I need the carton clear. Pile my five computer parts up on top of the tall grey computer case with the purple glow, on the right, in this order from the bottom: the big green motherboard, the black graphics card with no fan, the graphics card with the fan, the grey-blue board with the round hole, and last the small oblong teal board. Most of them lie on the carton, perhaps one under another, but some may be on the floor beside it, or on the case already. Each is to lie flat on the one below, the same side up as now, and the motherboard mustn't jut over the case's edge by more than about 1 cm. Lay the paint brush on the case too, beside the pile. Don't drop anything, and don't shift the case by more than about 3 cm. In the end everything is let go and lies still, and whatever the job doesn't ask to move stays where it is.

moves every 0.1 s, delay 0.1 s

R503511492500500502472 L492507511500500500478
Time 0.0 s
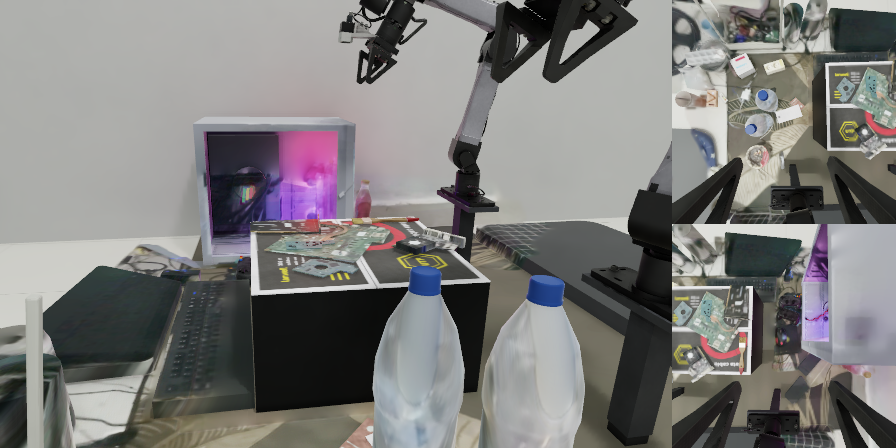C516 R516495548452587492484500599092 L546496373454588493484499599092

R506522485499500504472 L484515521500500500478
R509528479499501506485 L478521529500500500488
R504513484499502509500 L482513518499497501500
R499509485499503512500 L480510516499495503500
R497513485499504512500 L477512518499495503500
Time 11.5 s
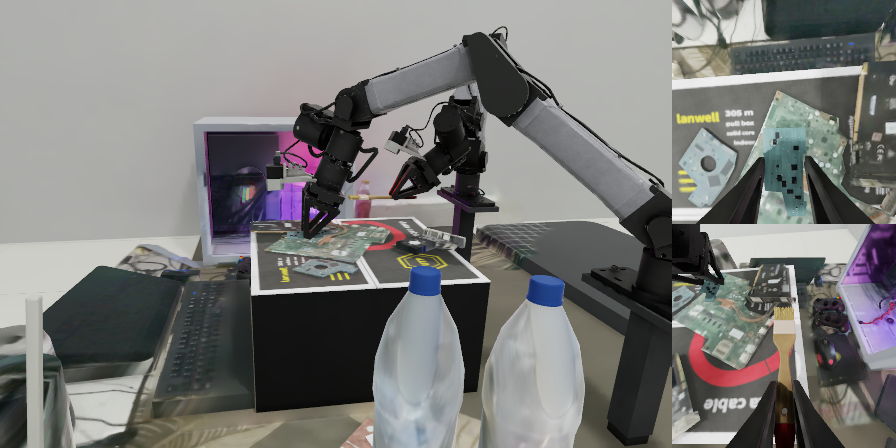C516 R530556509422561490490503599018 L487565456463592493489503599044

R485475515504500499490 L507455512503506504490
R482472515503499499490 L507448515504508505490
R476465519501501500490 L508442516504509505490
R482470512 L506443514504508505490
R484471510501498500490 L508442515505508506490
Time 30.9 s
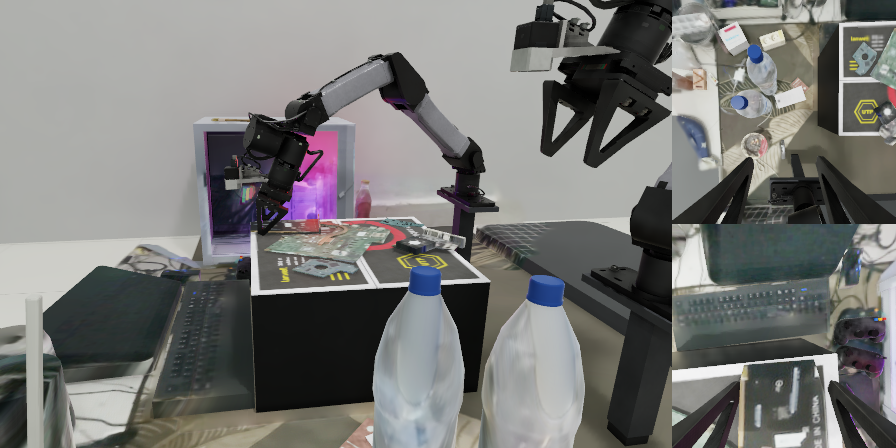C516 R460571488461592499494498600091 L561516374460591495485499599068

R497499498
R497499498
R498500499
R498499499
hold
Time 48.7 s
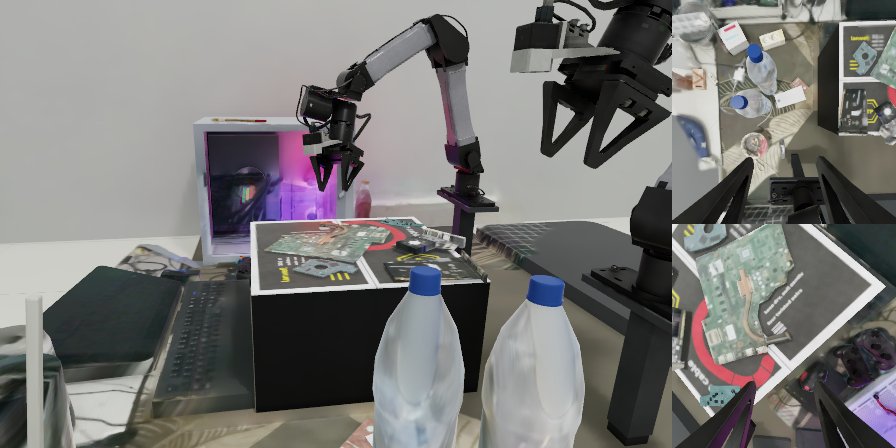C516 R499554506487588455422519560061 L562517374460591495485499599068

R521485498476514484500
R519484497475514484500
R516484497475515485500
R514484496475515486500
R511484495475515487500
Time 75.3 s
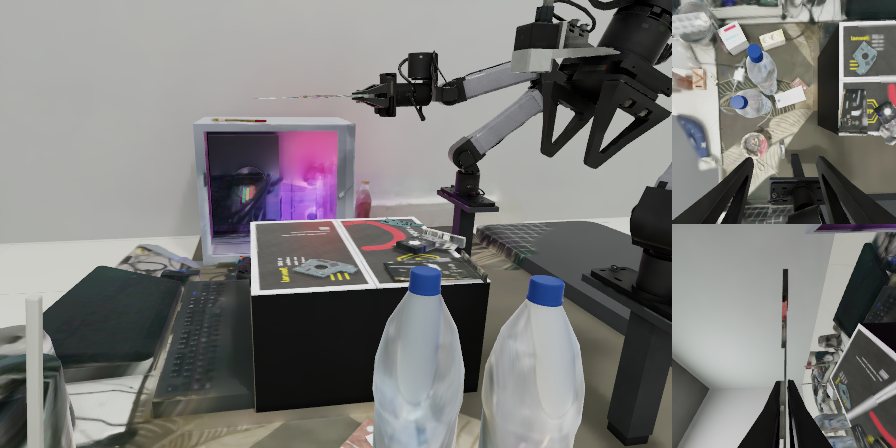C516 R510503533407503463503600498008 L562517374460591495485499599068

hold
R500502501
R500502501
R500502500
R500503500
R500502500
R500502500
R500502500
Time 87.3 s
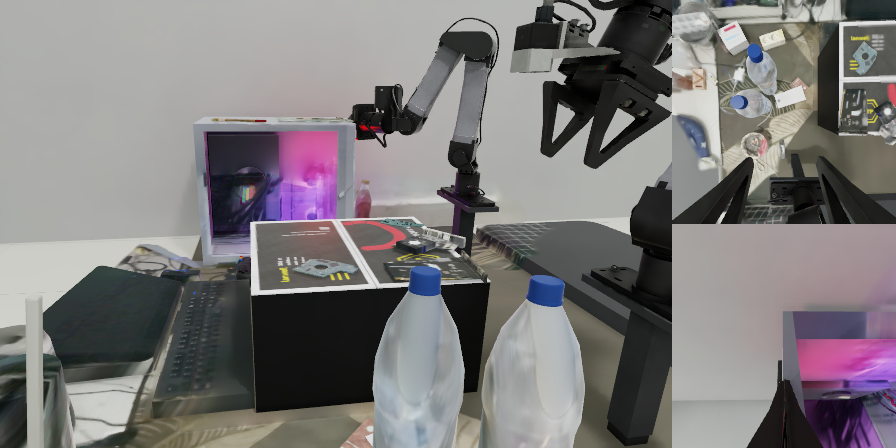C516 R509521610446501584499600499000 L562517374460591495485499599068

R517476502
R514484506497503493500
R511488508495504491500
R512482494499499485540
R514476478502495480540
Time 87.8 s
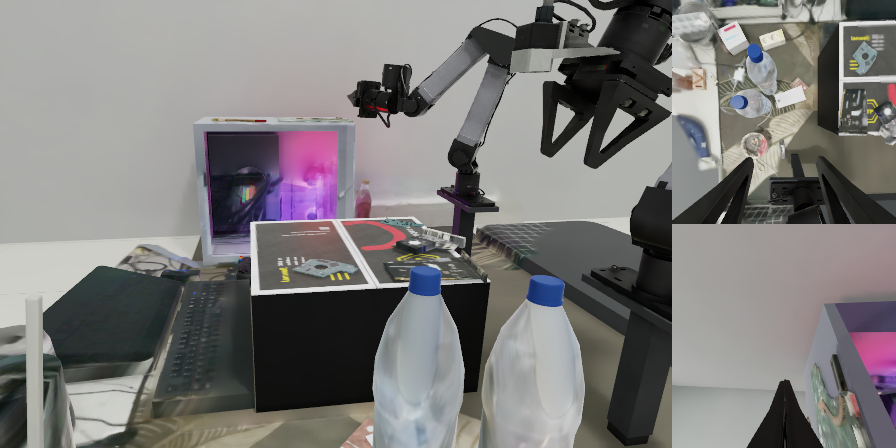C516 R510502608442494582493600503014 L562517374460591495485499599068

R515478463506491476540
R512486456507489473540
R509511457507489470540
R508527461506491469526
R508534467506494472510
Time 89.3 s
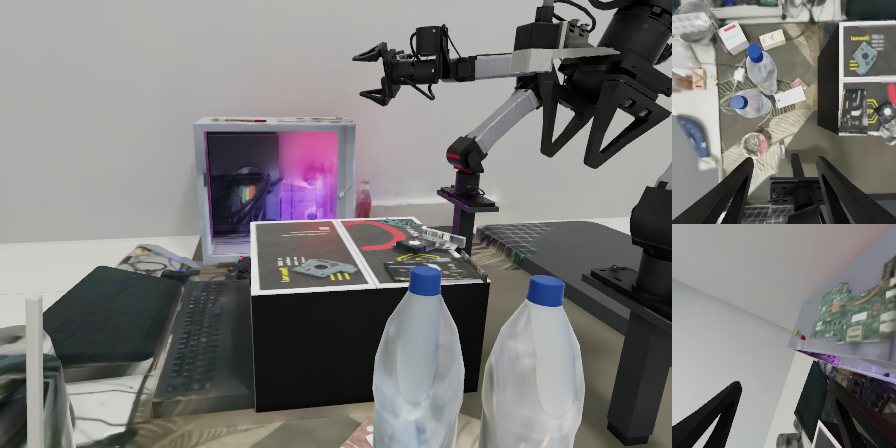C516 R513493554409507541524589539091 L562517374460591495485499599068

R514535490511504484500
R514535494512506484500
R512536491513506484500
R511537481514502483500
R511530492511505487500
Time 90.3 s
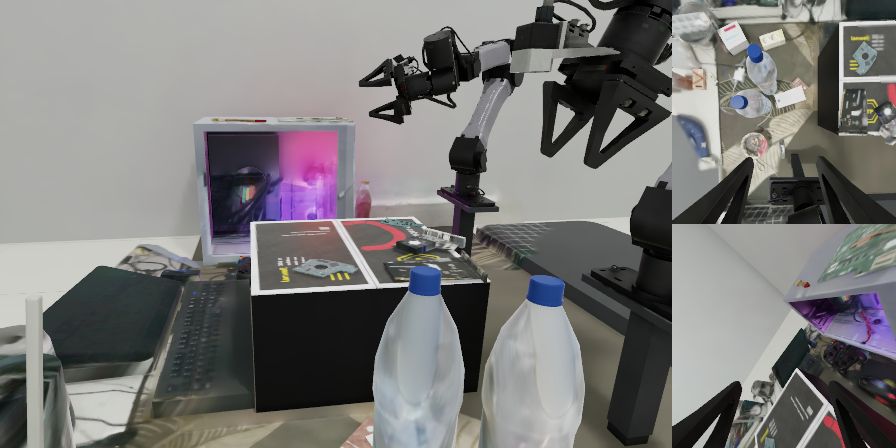C516 R517507523405525520532572562091 L562517374460591495485499599068

R510524494513504490500
R510523487513502490500
R509521498512504492500
R508521499513504493500
R508520496514502493500
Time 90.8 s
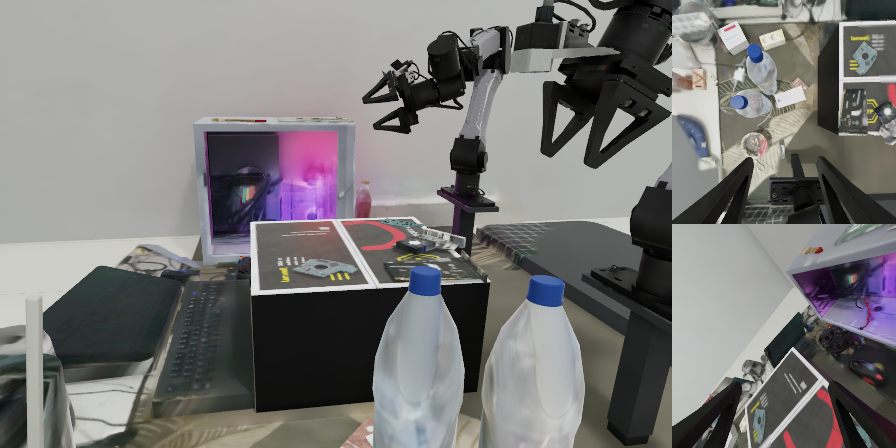C516 R518513510407534514534563569091 L562517374460591495485499599068

R507522486515500491500
R506520496514501493500
R506520496513501493500
R506522493514499492500
R506524484515497490500
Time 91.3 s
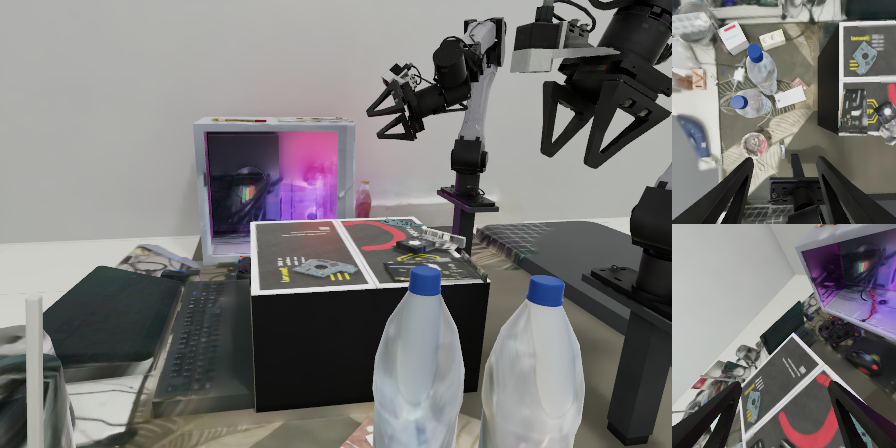C516 R520518497409541509532555578091 L562517374460591495485499599068

R505522493514499492500
R505522494514499492500
R505521492515498491500
R505523484516496490500
R504522495515498492500
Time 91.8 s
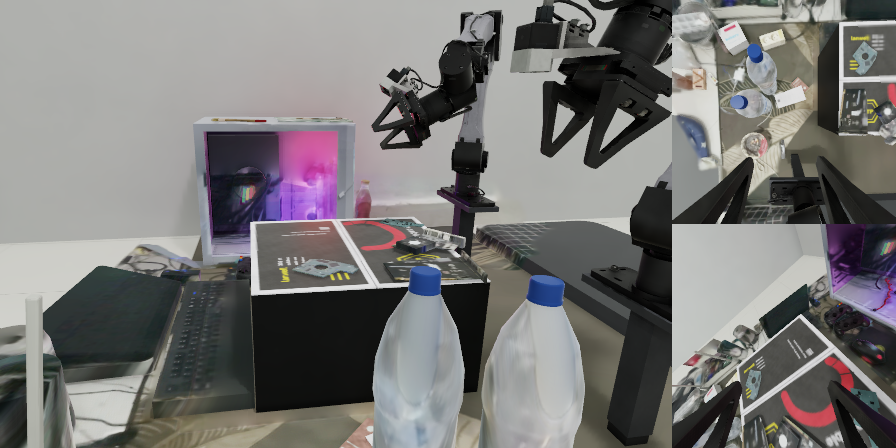C516 R521524482413550501528546584091 L562517374460591495485499599068

R504523496516498492500
R504523494517497492500
R504524485518494491500
R504522495518496493500
R503523497519496492500
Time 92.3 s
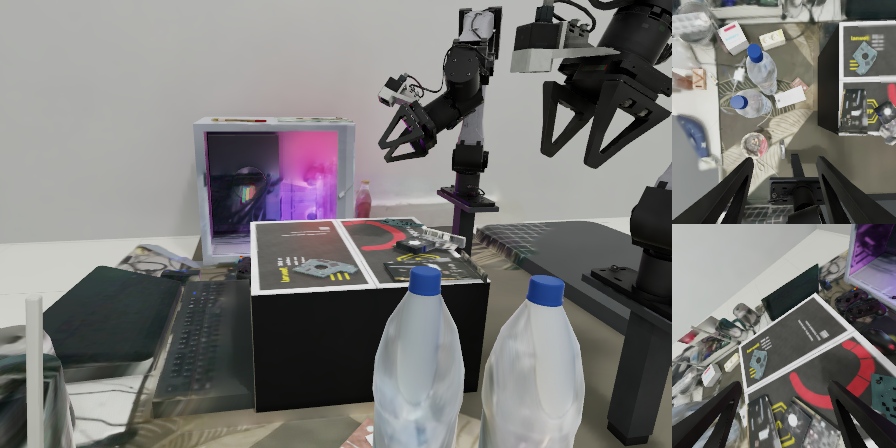C516 R523529467419558495522539589091 L562517374460591495485499599068

R502524495519495492500
R502526488520494491500
R503525497519495493500
R503525497520495492500
R503525496520494492500
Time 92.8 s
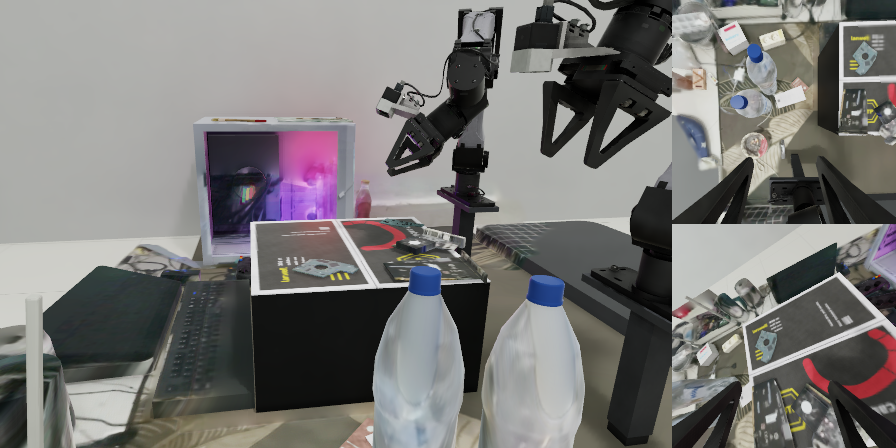C516 R525535454425566491515530594091 L562517374460591495485499599068

R502527489521493491500
R502526500520495493500
R502527501521495492500
R502528499521494492500
R501528492521494491500
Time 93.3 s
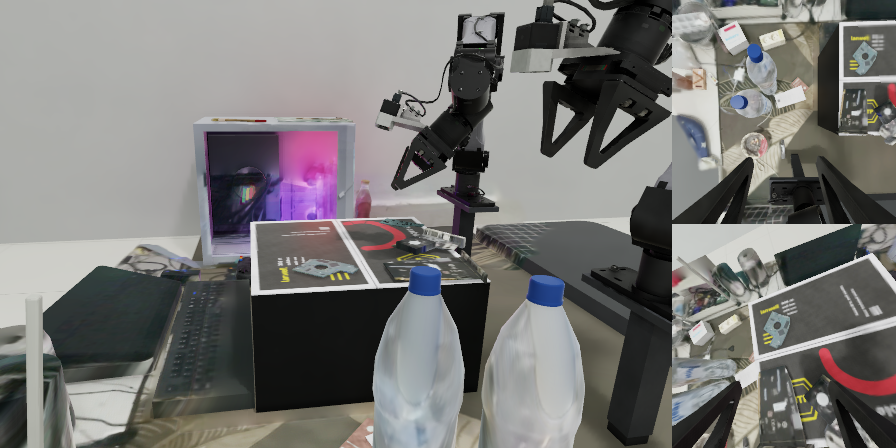C516 R525539439433573487506523597091 L562517374460591495485499599068

R502528501521495492500
R502528508521496493500
R502526514521496494500
R500523513520497495500
R499523515519498495500
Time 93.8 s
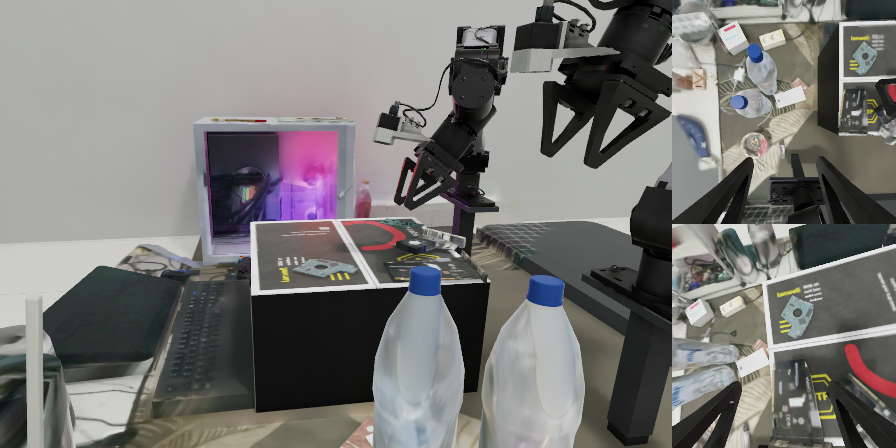C516 R527544428440579485497517599091 L562517374460591495485499599068

R499522518518499496500
R498522522518500497500
R498521523518501497500
R497520522517501498500
R497521522517501498500
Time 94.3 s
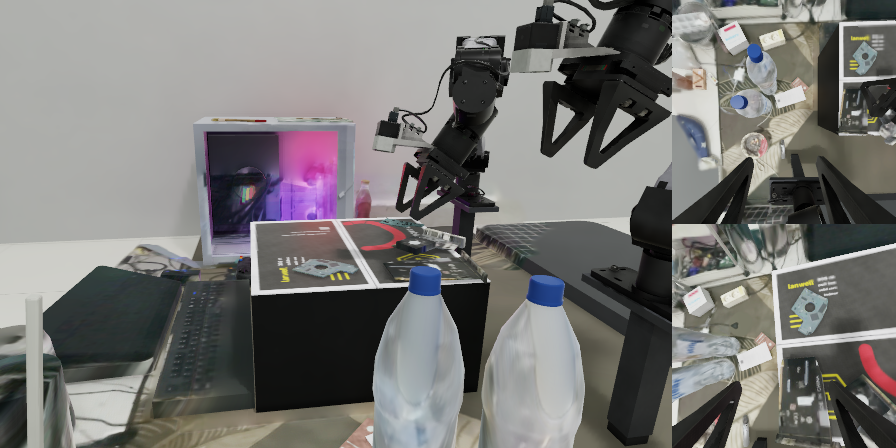C516 R527545423444581484493514599091 L562517374460591495485499599068

R497521524517501498500
R496520525517501498500
R496519528516502499500
R496517529516503499500
R495517530515503500500
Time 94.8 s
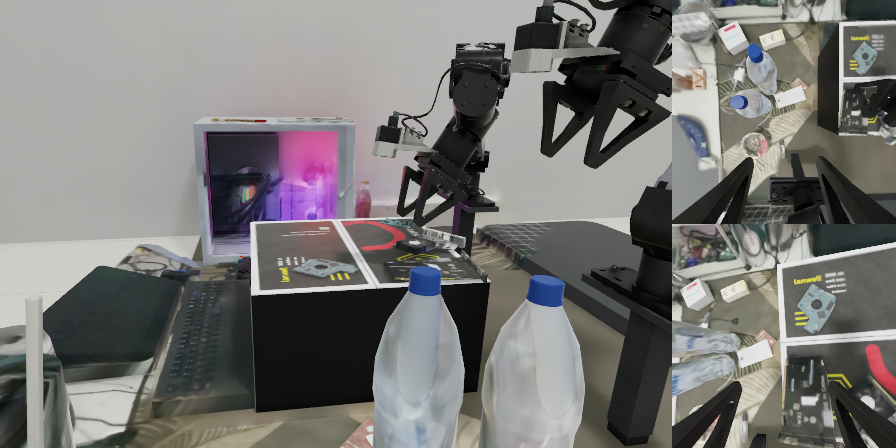C516 R528547421446583485490512599091 L562517374460591495485499599068

R495517530515504500500
R495517530515504500500
R495517528514504500500
R494514525512503501500
R494508519509503501500
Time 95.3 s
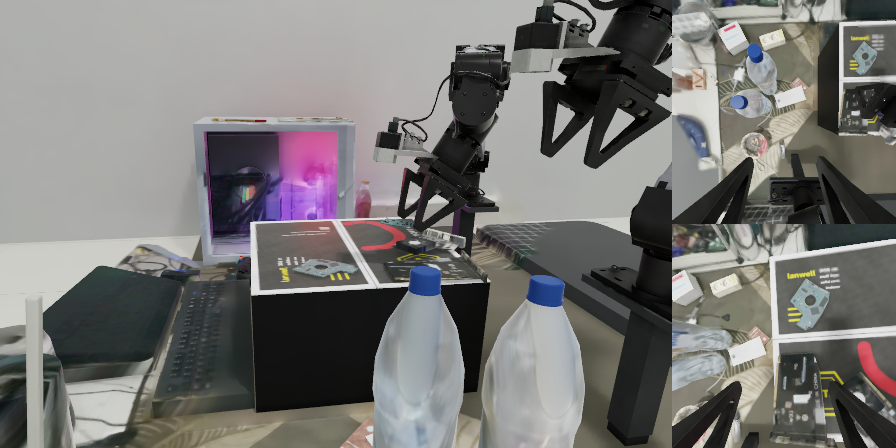C516 R529550425447584492491504599091 L562517374460591495485499599068

R496503513505502501500
R496499507502502501500
R496498503
R497497502
R497498500
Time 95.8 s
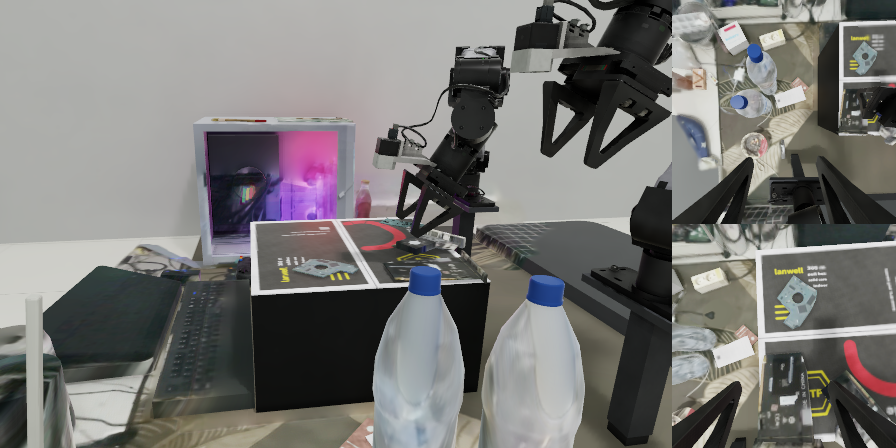C516 R528551428446584497491498600091 L562517374460591495485499599068

R498498499
R499498499
R500498498
R501498498
R501498498
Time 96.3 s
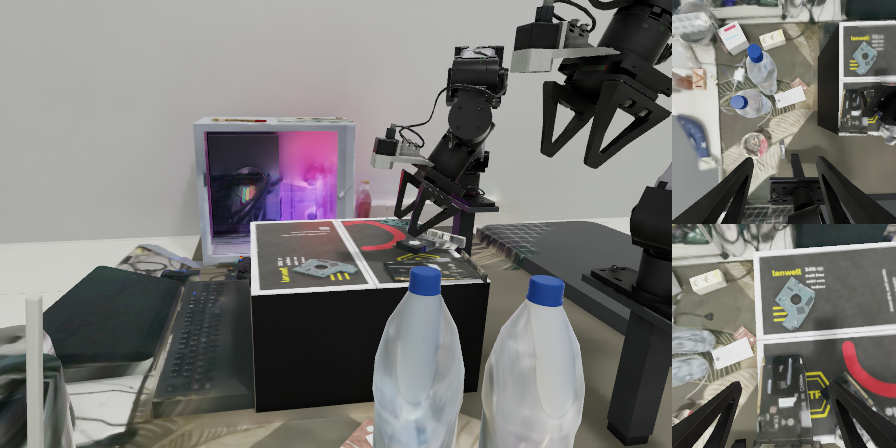C516 R528551428446584497492498600091 L562517374460591495485499599068

R501498498
R500498498
R500498498
R500498498
R500498498
R501498498
R501498499
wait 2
R495512499
R489525498
R486536499
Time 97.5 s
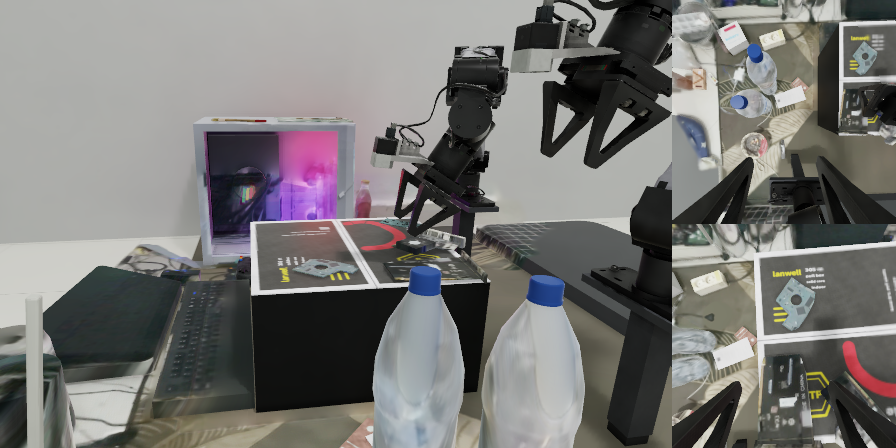C516 R527552428446584497493499600091 L562517374460591495485499599068

R484541498
R488540496
R494539495
R498533495
R500527495
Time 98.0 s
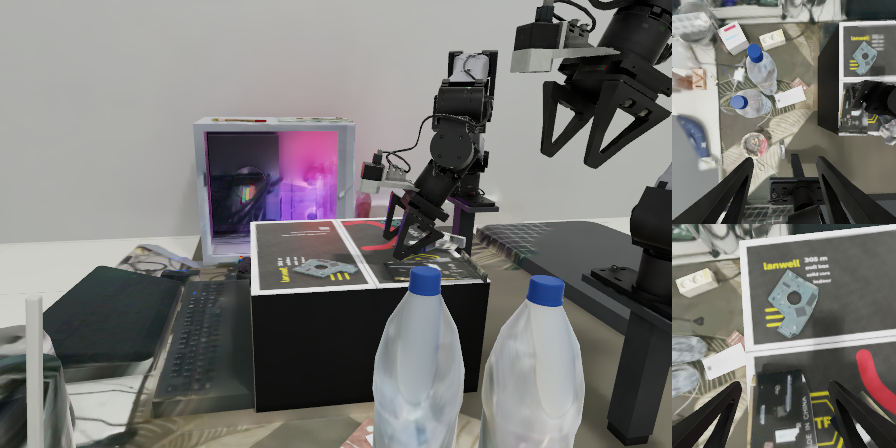C516 R523563429446584498495499600091 L562517374460591495485499599068

R500524496
R501524497
R505523499
R508521499
R510519500
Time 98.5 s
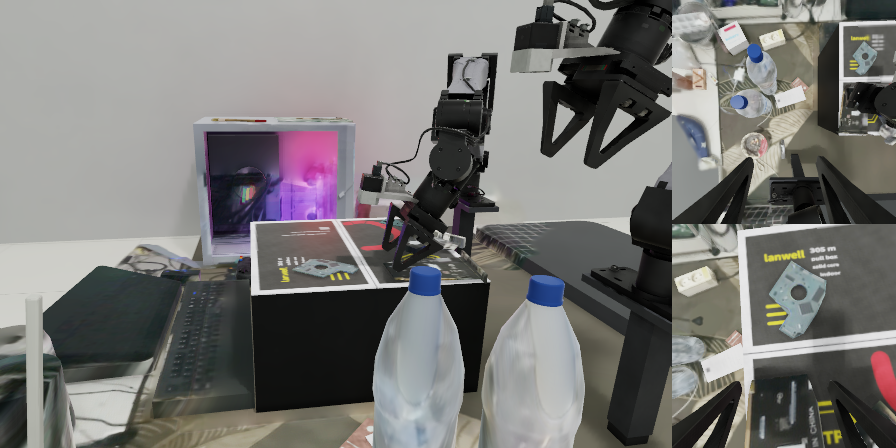C516 R523567429445584497495500600091 L562517374460591495485499599068

R511516500
R512514500
R514512499
R514510499
R512508499
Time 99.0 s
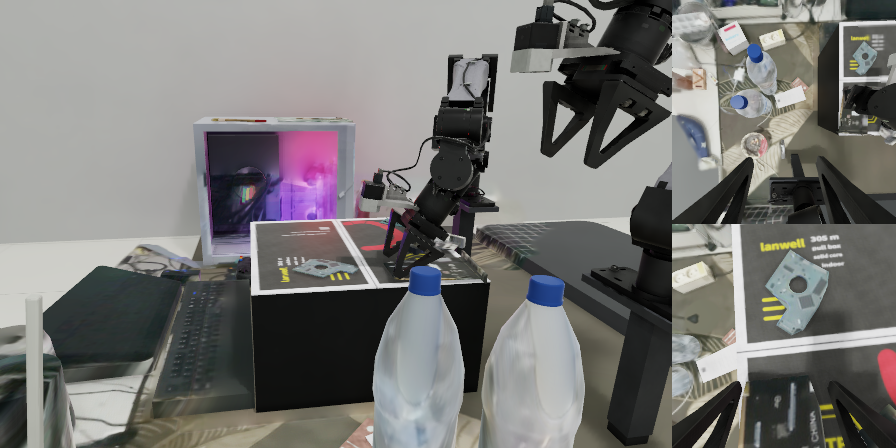C516 R524569429446584497495499600091 L562517374460591495485499599068

R510507500
R508507501
R508506501
R507505500
R507504500
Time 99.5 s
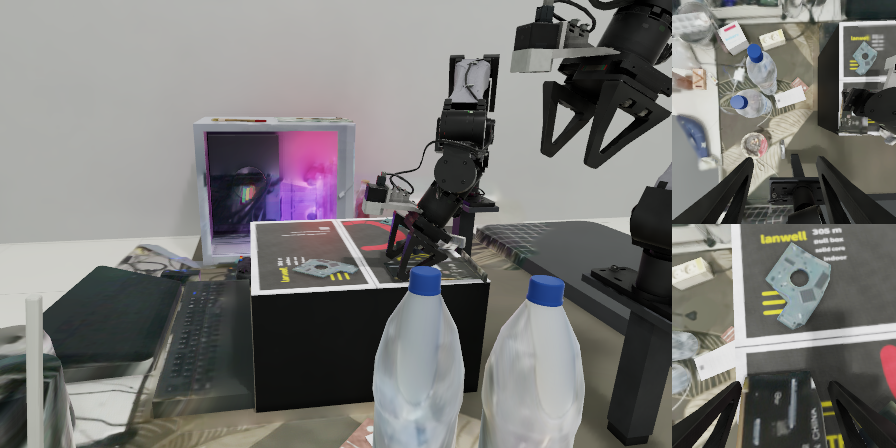C516 R525570429446584498494499600091 L562517374460591495485499599068

R505502499
R503500499
hold
hold
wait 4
R500499500500501500460
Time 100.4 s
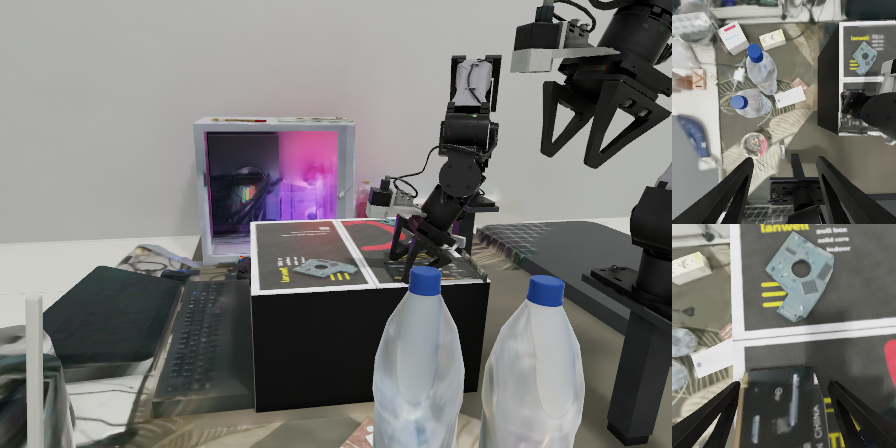C516 R526571429446584498493498600091 L562517374460591495485499599068

R500499499500501500460
R500499500500501500460
R500498499500501500460
R500498499500500500460
hold
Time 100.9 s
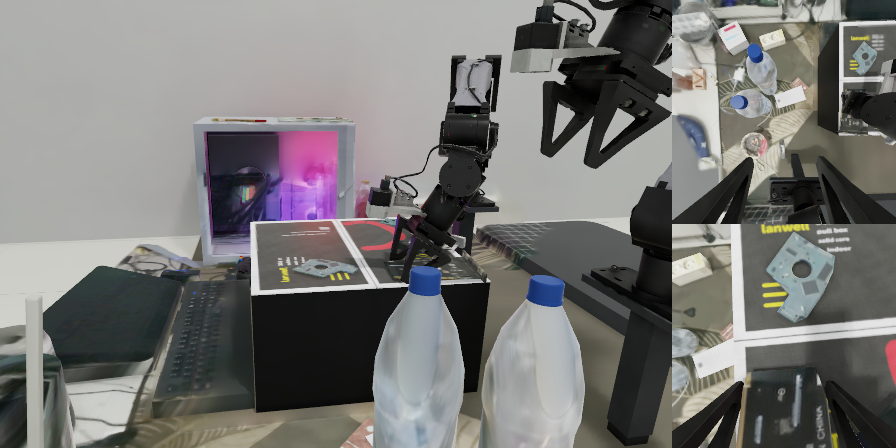C516 R526571429446584498494499600085 L562517374460591495485499599068

hold
hold
hold
hold
hold
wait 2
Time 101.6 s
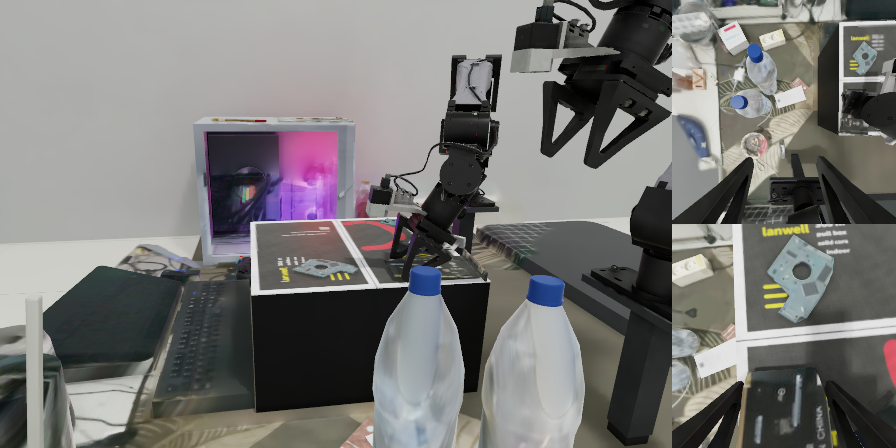C516 R526570429446584498494499600085 L562517374460591495485499599068

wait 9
R500490500
R500479500
R500469501
R500464502
R496467518501501500490
R492470532501502500490
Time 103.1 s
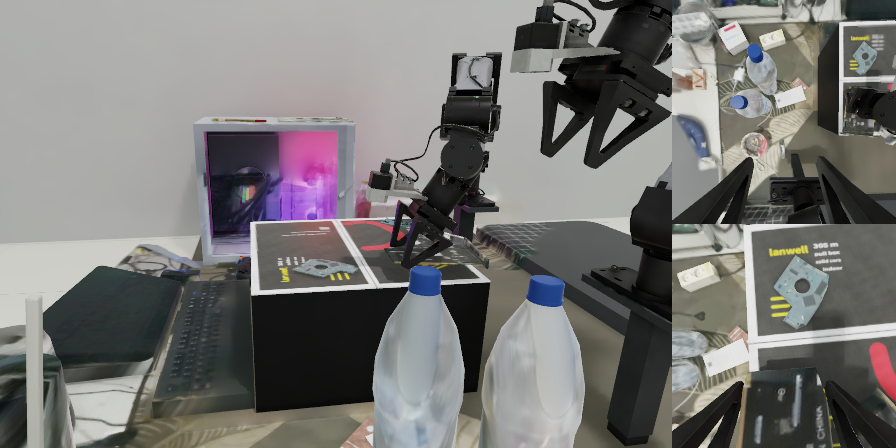C516 R526563427446584497494500600085 L562517374460591495485499599068

R488471544501503501490
R487467532498502502490
R480461529494503503490
R478462530493503504490
R479464538495503503490
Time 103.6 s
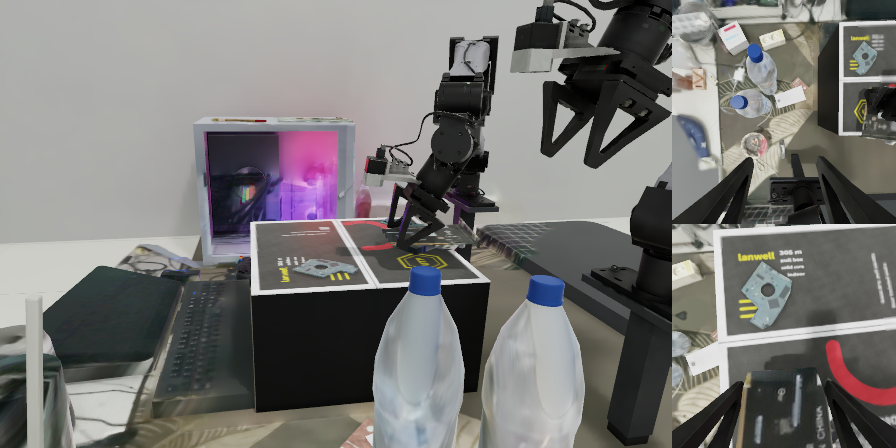C516 R525559442447585503497494600085 L562517374460591495485499599068

R482469528495502503490
R482469527495502504490
R483470530495501504490
R483469538496501503490
R483470530495501504490
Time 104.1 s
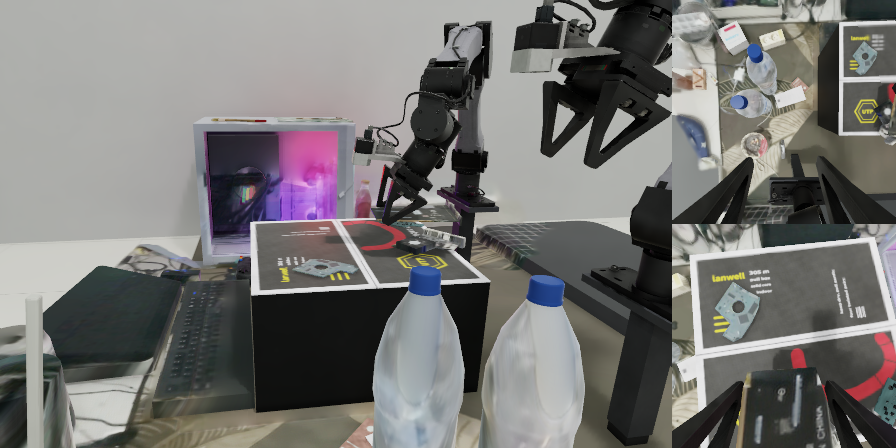C516 R520552456447585506500493600085 L562517374460591495485499599068

R482469529495502504490
R483471531495502504490
R483472539497502503490
R485475532496501503490
R484473532496501504490
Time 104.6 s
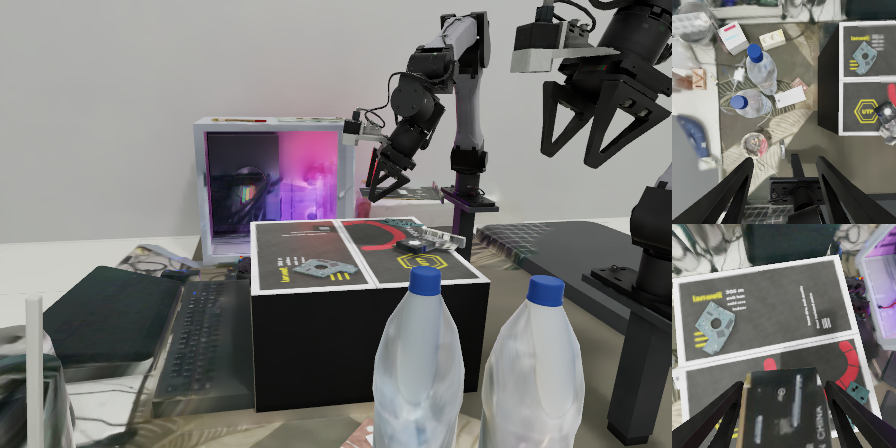C516 R515545468446584507504495600085 L562517374460591495485499599068

R486474533496501504490
R485473539497501503490
R486476531496501503490
R486475532496501504490
R488477534497500503490
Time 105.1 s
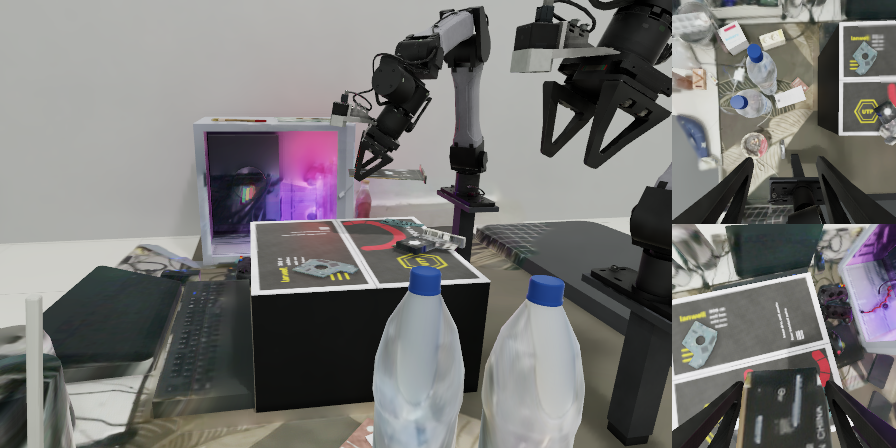C516 R510538480445583508508496600085 L562517374460591495485499599068

R487476540498501503490
R487477532497501503490
R489477533497500503490
R490479535498500502490
R489478542
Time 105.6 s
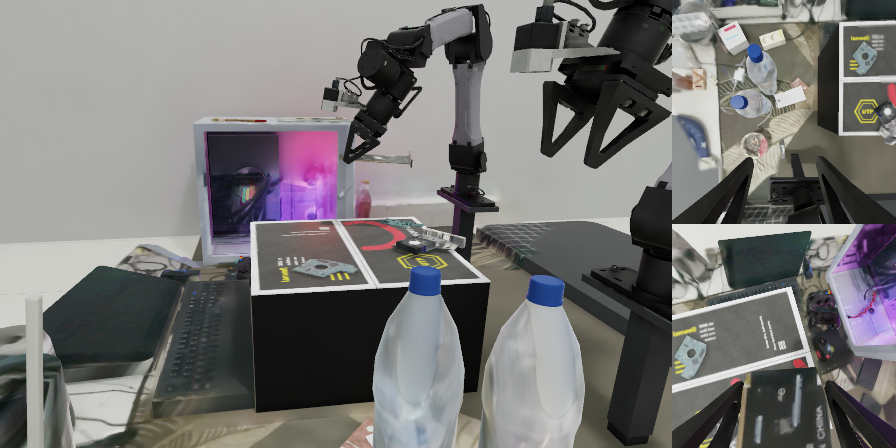C516 R505533492445583508511497599085 L562517374460591495485499599068

R491480534499500503490
R493481535499500503490
R494482536
R492480541499500501490
R493482535
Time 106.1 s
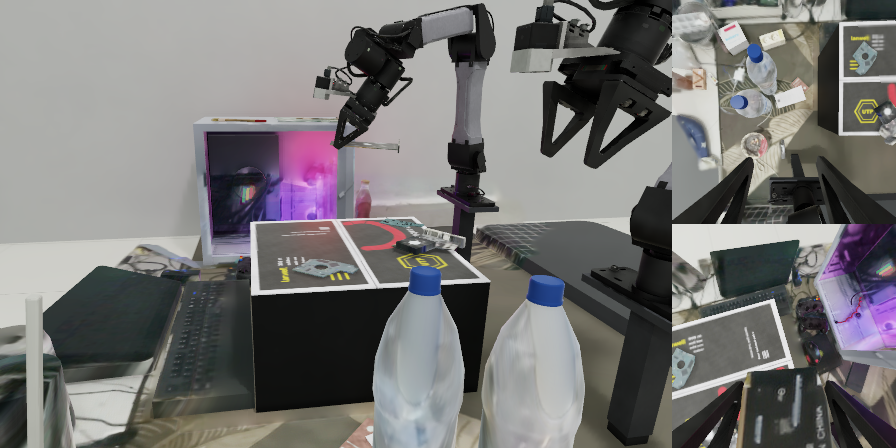C516 R499527506444582510514498599085 L562517374460591495485499599068

R494481534500500502490
R493478533499499503490
R491474538498499504490
R492474533498500505490
R491472531498499505490
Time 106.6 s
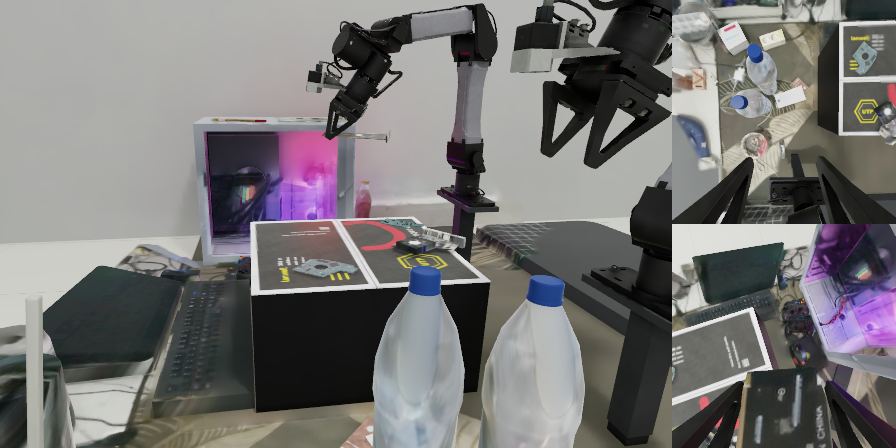C516 R496523521446583514519496598085 L562517374460591495485499599068

R490470530498498505490
R487468535497499505490
R490471530498499506490
R491471529498499506490
R491471529498498506490
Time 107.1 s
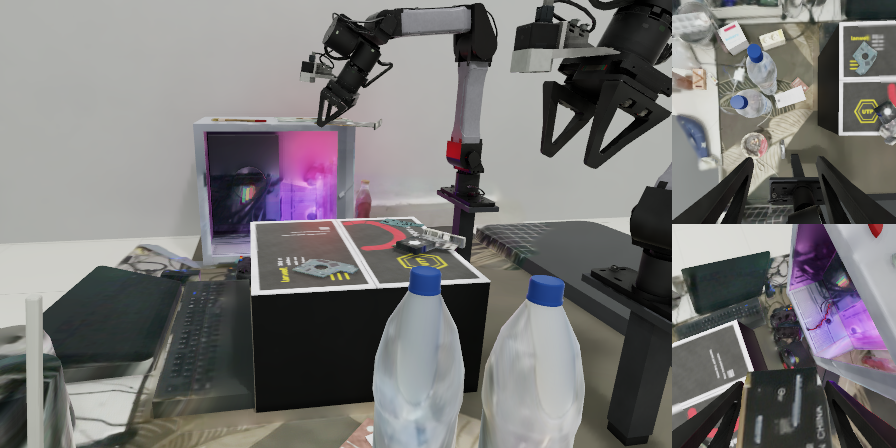C516 R492518533447583516522495598085 L562517374460591495485499599068

R488467535498499506490
R489470530498499507490
R489473529499499506490
R489477529499498504490
R486475535499499504490
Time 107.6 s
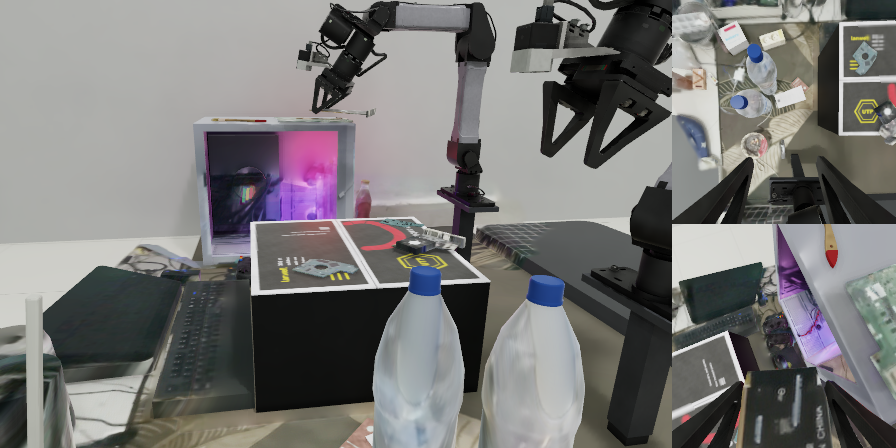C516 R488510546445582516524497597085 L562517374460591495485499599068

R487481530499499504490
R487485528499498503490
R487486529499498503490
R483481535499499504490
R486483529500499504490
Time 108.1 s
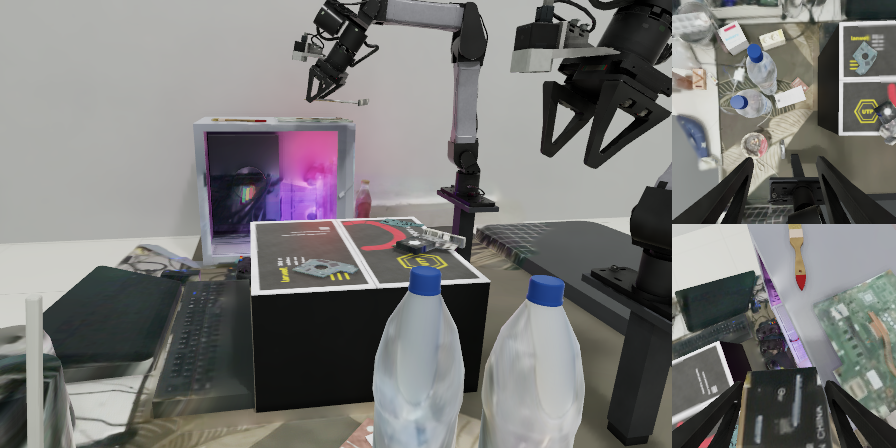C516 R484505560445581518528498596085 L562517374460591495485499599068

R486483529500498504490
R486485530499498504490
R483484537499499504490
R487486531500499504490
R487488530500499504490
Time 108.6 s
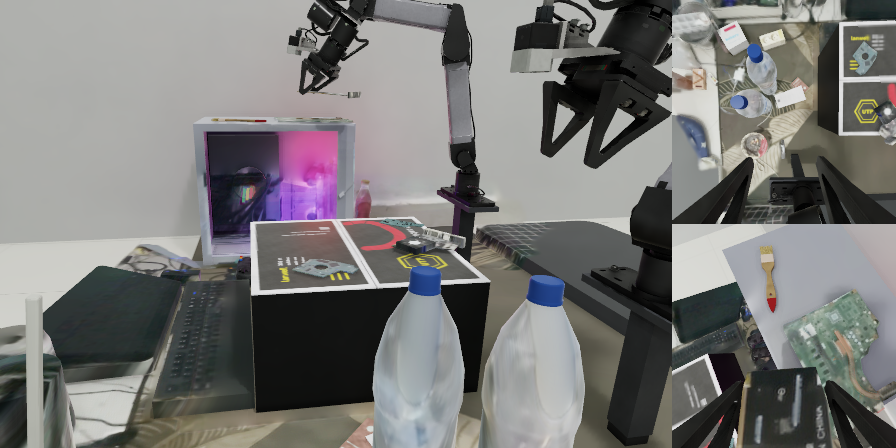C516 R479501575445581521532497595085 L562517374460591495485499599068

R486489531499498504490
R482488538499499505490
R486491533500499505490
R488500530500499504490
R487507528500498504490
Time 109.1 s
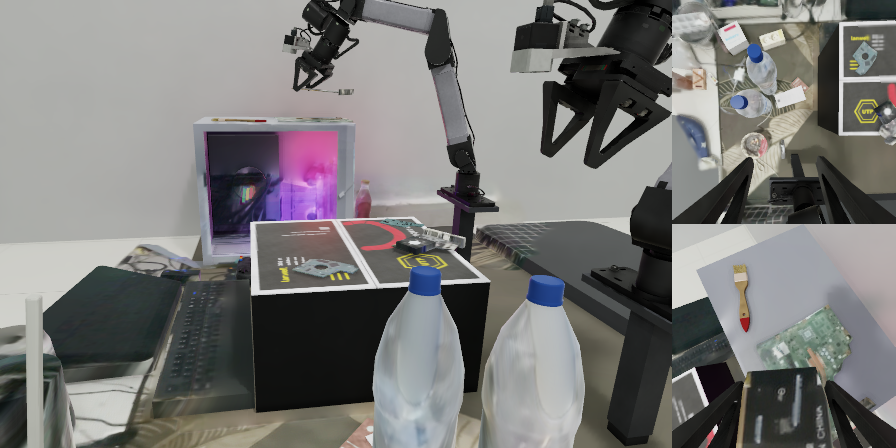C516 R475500587446581522535498594085 L562517374460591495485499599068

R483509533500499505490
R481515535500499505490
R480514532500499506490
R480508523501498508490
R483508514500498507490
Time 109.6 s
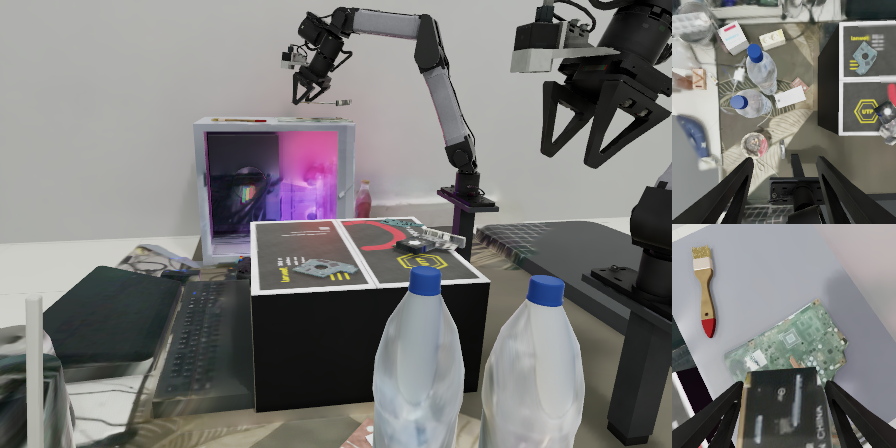C516 R473510597450584521537498593085 L562517374460591495485499599068

R486509508500497505490
R489512506499497503490
R490510506499498503490
R491509506499498503490
R491508506499498504490
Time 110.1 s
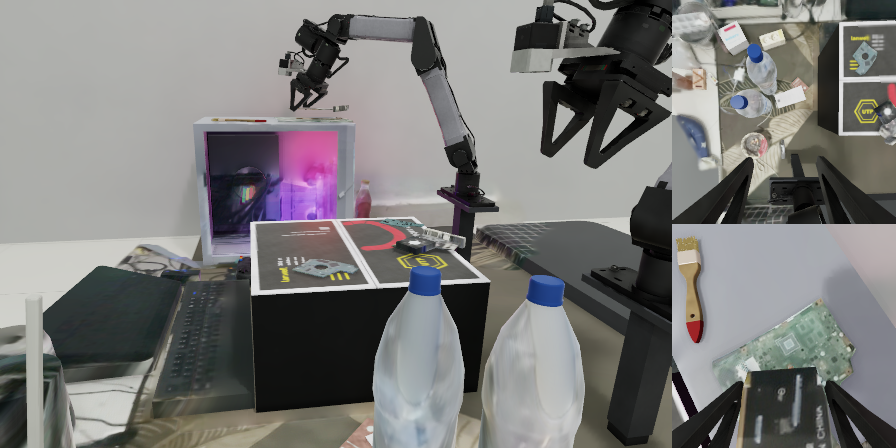C516 R472514598451585520536498593085 L562517374460591495485499599068

R492508506499498504490
R492509506499498503490
R491509507499499503490
R491509507499499503490
R492506507500499504490
